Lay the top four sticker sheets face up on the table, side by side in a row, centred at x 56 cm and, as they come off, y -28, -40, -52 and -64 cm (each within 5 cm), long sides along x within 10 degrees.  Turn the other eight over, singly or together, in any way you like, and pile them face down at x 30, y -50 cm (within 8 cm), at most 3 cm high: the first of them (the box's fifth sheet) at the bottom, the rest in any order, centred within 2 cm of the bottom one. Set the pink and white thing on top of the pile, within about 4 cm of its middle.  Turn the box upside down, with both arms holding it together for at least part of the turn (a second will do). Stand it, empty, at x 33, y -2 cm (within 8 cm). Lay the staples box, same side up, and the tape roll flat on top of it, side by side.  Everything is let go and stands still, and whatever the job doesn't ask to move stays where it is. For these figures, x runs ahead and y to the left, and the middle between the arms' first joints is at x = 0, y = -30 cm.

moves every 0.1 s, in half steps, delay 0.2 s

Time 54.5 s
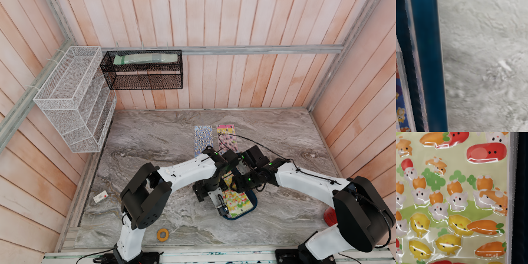C551 R539706343460590519587530538042 L511707334495600497410495457075

R495448498479496551489 L507504505
R486442494480492557494 L504504504
R478442487481490559488 L502504504
R474442484480488562490 L502504504
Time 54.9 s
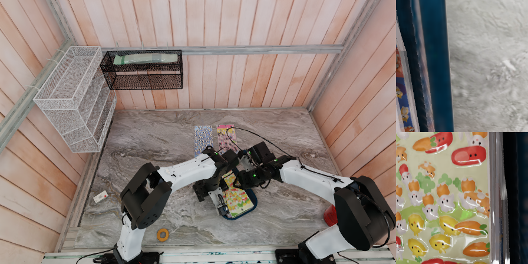C551 R541703345450585514584544532030 L511707335496600498410496457075

R473444482481488564486 L501504502
R475450481479488564490
R484468481481490550486
R493486477482492536490
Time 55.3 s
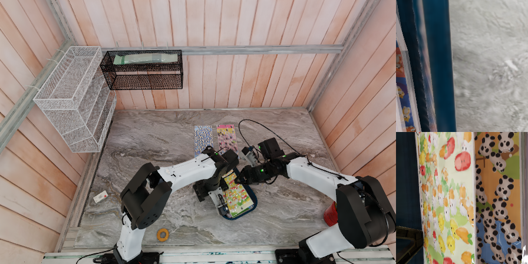C551 R539697345429570507569567527013 L512707335496600498410496457075

R505486475486492521500
R519486475487494509500
R524476481489494505500
R523468488492496506500
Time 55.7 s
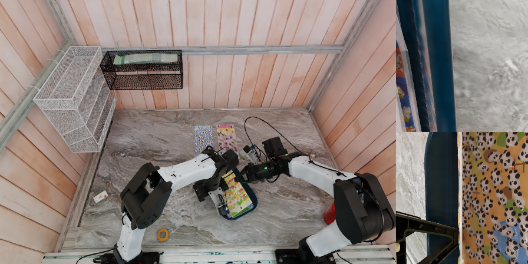C551 R538694344420559502558578524002 L512707335497600498410496457075

R521464494495496507500
R516466492495496507500
R511472490497494508500
R507476492497496508500
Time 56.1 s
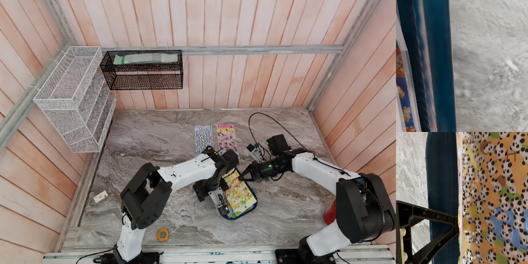C551 R541691345420560500558578522002 L512707335497600498410496457075

R506476495500496509500
R507474501500498509500
R506472504503498510500
R504472504503500510500
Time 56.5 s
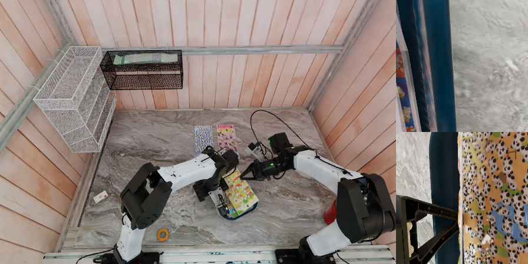C551 R542689345420560500559578522002 L512707335497600498410496457075

R504478500500498509500
R503480496500498509499
R502482495500498509499
R501484493498498510499
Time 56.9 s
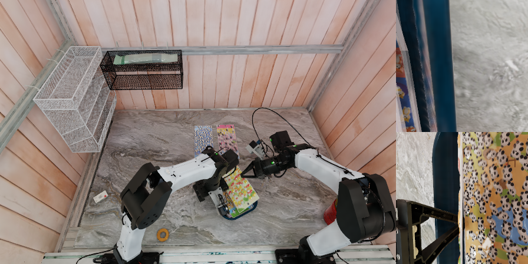C551 R543688346420560501558578523002 L512707335497600498410496457075

R501484493498498510499
R501484493498498510499
R499486494499498507499
R499490494
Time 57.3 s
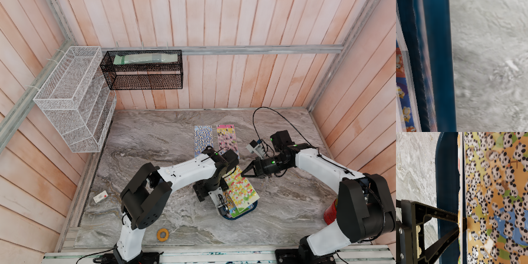C551 R543687346419559501557579523002 L512707335497600498410496457075

R498492496
R500494500
R501496502
R501496502
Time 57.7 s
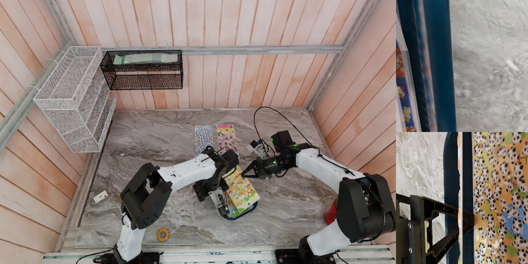C551 R543686346418557499555580522002 L512707335497600498410496457075

R501496502
R501496502
hold
hold
hold
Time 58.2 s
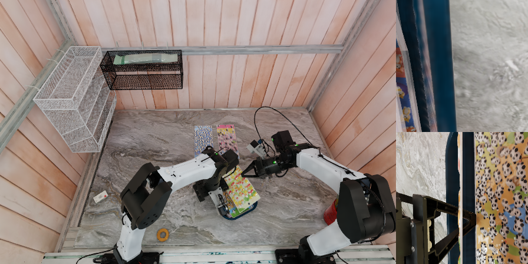C551 R543686346417556500555581523002 L512707335497600498410496457075

hold
R507502514499502498499 L500500500
R514502529499506498499
R527504554499510498499 L500498500
R534514568495514498499 L498498501
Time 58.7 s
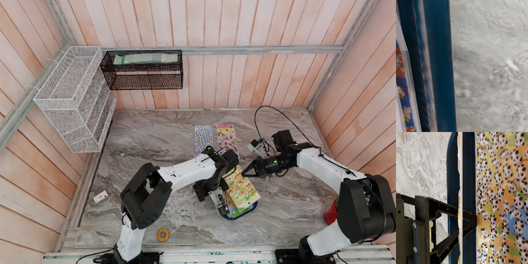C551 R544685347417556501555580523002 L512707335497600498410496457075

R532524564492512497499 L498496501
R532524562490512498499 L498494501
R531522565493514499499 L497494499
R535520574493516499499 L497492499
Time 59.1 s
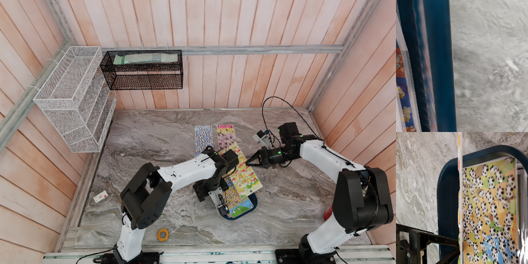C551 R549684358418556508557580520002 L512707335497600498410496457075

R526522552493512499499 L497492499
R526522556491512500499 L497488499
R528524560488514499499 L497484499
R534524577488518499499 L498480501
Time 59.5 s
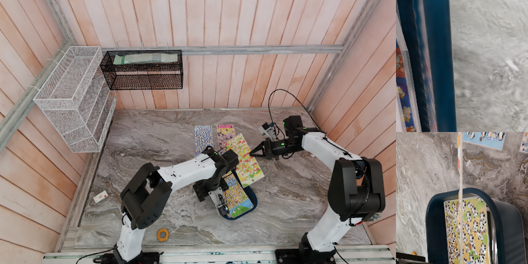C551 R554683368418556514558580517002 L512707335497600498410496457075

R525526554488514499499 L501480502
R527528554488514499499 L501480502
R528528560488516499499 L502480504
R538528579488518499499 L502480504
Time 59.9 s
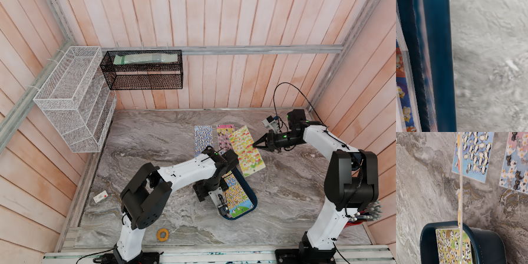C551 R559683378419556520558580513002 L512707335497600498410496457075

R529532557488516499499 L502480504
R529536557488514499499 L504480504502498499469
R530542559490514498499 L506484504502498499469
R536542576492516497499 L504490500500498500484
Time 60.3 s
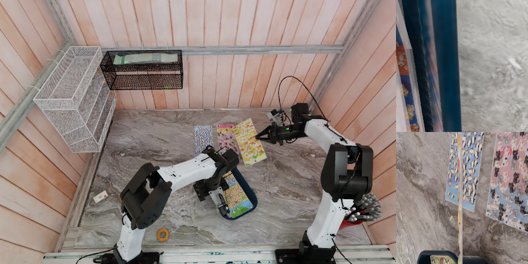C551 R564683389420555525559581509002 L512706335497600499410497457068

R540558579492518497499 L499498498499498503481
R539568577494516496499 L499502498499498503482
R532572567494514496499 L499504498499498503490
R529584562494510496499 L498508496
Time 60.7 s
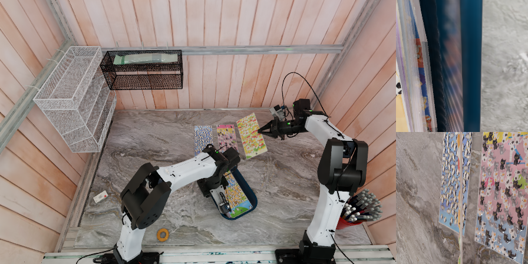C551 R568685399422554530558581505002 L513705336499600500410499457032

R529594557496510496499 L498510496
R523584546496508496499 L498510496
R521596537496506496499 L495512494
R517602534496504496499 L491514491496500504500
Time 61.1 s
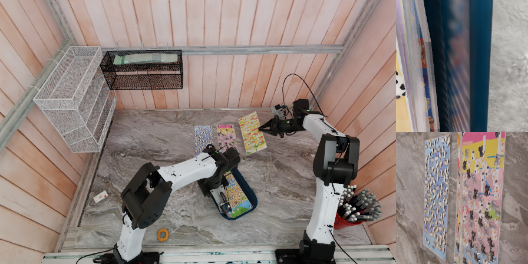C551 R572693408423554533558581503002 L514706337499600501410500456027

R523604529497504495514 L490512489496500506500
R530604519496502496505 L487510488496500506500
R530594510 L487510488496500506500
R527586509 L490508489496500504500
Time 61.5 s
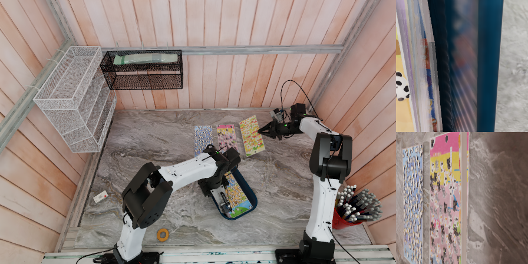C551 R575703412423555533558581501006 L514706337500600501410500456027

R515578504498502496507 L490508489496500504500
R505572502498502496507 L490508489496500504500
R500560496495500498514 L491506491
R498556487490500498511 L492504493
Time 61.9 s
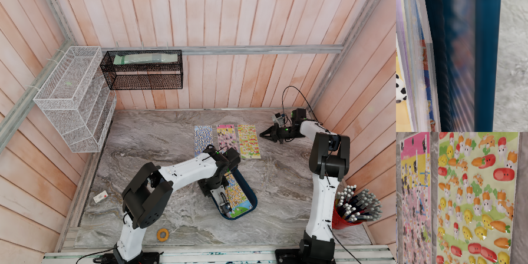C551 R579711413424555534559581501006 L514707337499600500410499456027

R511548481486500498514 L495502494
R521538480486498498509 L496500496
R519512466487498493509 L498500496
R511484459490496489505
